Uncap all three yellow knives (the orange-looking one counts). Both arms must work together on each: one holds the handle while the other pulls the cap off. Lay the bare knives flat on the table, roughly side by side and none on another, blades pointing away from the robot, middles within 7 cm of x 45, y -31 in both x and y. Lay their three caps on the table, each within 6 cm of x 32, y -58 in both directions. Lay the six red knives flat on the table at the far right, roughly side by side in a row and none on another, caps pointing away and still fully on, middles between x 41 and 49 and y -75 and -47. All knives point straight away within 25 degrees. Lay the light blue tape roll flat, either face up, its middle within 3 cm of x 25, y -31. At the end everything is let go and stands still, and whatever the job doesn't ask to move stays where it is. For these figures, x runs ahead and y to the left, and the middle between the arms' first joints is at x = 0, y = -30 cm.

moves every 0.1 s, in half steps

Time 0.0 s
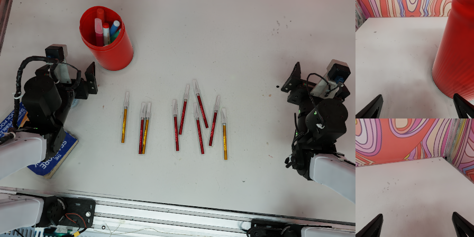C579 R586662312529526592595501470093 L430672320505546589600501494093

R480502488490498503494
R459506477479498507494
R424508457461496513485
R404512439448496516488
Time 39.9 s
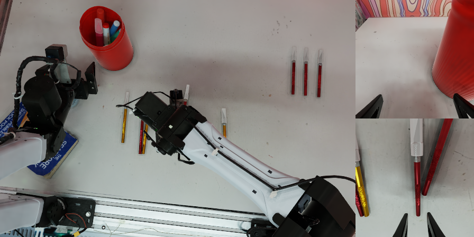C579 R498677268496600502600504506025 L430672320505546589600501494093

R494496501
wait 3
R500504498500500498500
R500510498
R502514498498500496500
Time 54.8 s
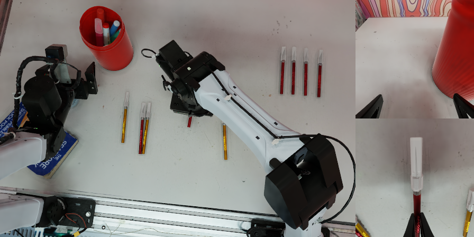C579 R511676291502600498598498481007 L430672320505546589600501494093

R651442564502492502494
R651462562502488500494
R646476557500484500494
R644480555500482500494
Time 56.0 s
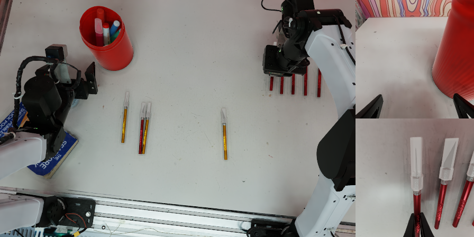C579 R565680316500600499599500487007 L430672320505546589600501494093

R502528504
R502518502
R502510500
R502508498
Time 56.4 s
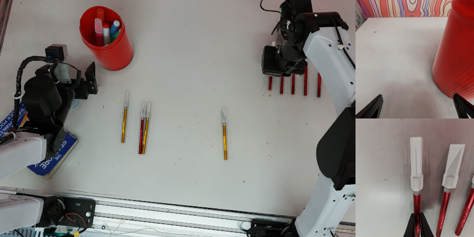C579 R565682317500600500599500488007 L430672320505546589600501494093

R503510496
R503510494
R503508494
R501508494
R503510494
R503508494
R503508494
R501508494
R501510494
R503508494
R503510494
R503508494
R503510494
R503510494
R503508494
R501508494
R501510494
R503510494
R503508494
R503508494
R501508494
R503508494496498500515
R503508494496498500515
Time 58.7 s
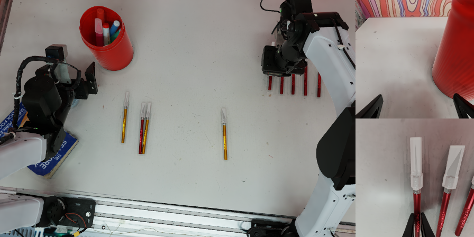C579 R565682317500600501599500488014 L430672320505546589600501494093

R503508494496498500512
R501508494
R501508492
R501508494
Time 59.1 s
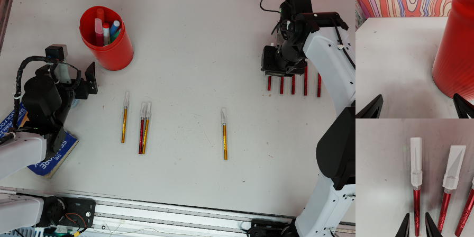C579 R565682317500600500599500489020 L430672320505546589600501494093

R499486492
R499464492
R470438482498498500500
R443414475504498500500
R398420454506498501500
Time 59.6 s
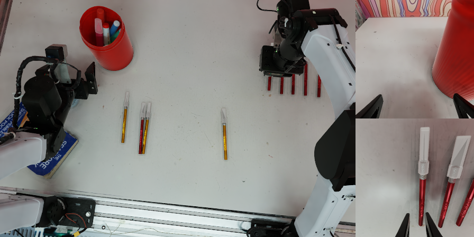C579 R560678314500600498600500490020 L430672320505546589600501494093

R364422442510498501500
R351440434512500503500
R353462433510504503500
R358476439512508503505
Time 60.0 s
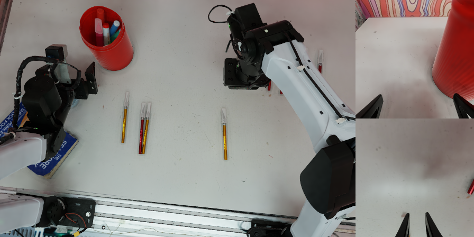C579 R535672303500600501600500497021 L430672320505546589600501494093

R360478447514510502505
R357474449517510504505
R357470451517510504500
R357470451517512504500
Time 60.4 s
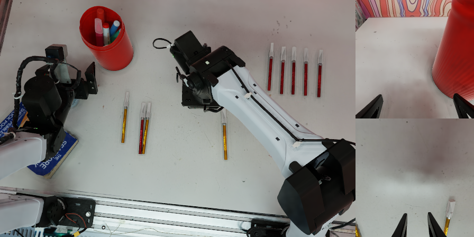C579 R511672292499600505600501499027 L430672320505546589600501494093

R355472455517512504500
R357488455514512502500
R365508450510512499500
R387526453508512497500
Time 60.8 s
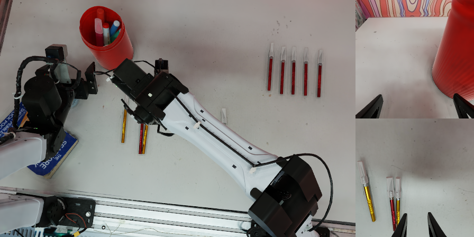C579 R485671284496599512600504500027 L430672320505546589600501494093

R402534460508510497500
R430534472508510497500
R446532484508510499500
R469518498508510501500
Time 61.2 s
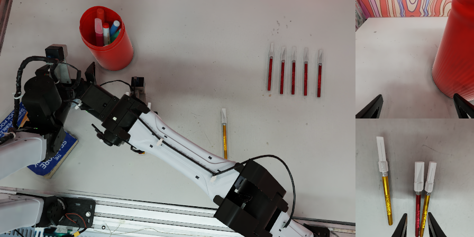C579 R473678277498599513600502499027 L430672320505546589600501494093

R483502506508508501500
R491492511508506501500
R493490511506504501500
R495494509506504501500
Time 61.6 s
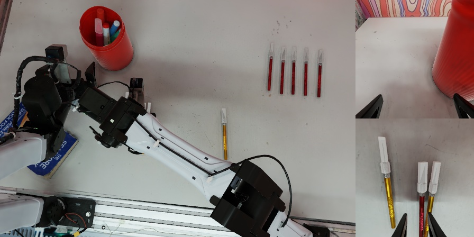C579 R472678277498599514600503497027 L430672320505546589600501494093

R495494507
R495494507
R497494506
R497494506
R497494506
R497494506
R497494506
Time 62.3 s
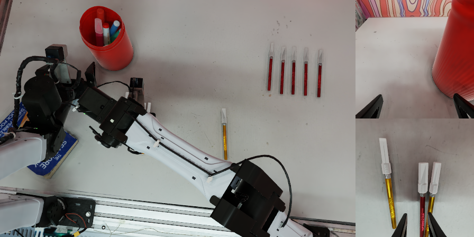C579 R472678278497599515600503496027 L430672320505546589600501494093

R497494506
R497494504
R496496502
hold
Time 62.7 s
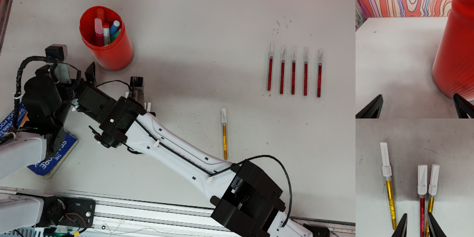C579 R472678278498599516600503495027 L430672320505546589600501494093

hold
hold
R496498499
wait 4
R500506500498498498494
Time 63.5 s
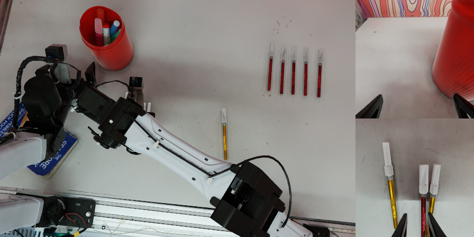C579 R472677278497599517600503495026 L430672320505546589600501494093

R502512500498498496494
R504516498
R507522495495500495500
R509522495495500495500
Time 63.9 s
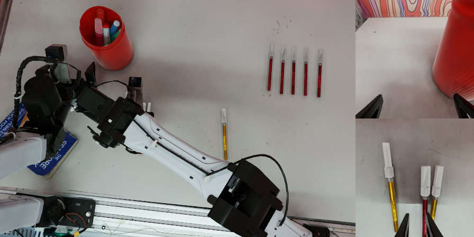C579 R471679279498599516600503495022 L430672320505546589600501494093

R509522495495500495500
R509524493495498495500
R509524493495498493500
R509524493495498493500
